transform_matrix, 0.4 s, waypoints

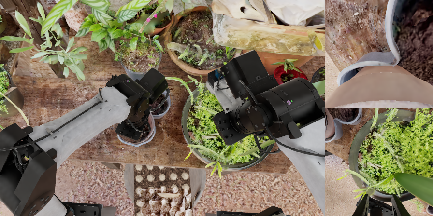R 232 -151 221, 17 9 -98, 50 -86 1, 35. L 256 82 62, -2 4 -100, 95 -31 -3, 0. Camera 51 -7 797, 35 2 -94, 5 -100 0
right matrix: 0.848 0.502 0.172 0.232 0.495 -0.865 0.088 -0.151 0.193 0.010 -0.981 0.221; gripper: 0.035
left matrix: 0.311 0.950 -0.019 0.256 0.950 -0.310 0.044 0.082 0.036 -0.032 -0.999 0.062; gripper: 0.000

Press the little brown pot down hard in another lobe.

right matrix: 0.848 0.503 0.170 0.232 0.495 -0.864 0.087 -0.151 0.191 0.010 -0.982 0.221; gripper: 0.036
left matrix: 0.318 0.948 -0.009 0.262 0.948 -0.318 0.012 0.078 0.009 -0.012 -1.000 0.017
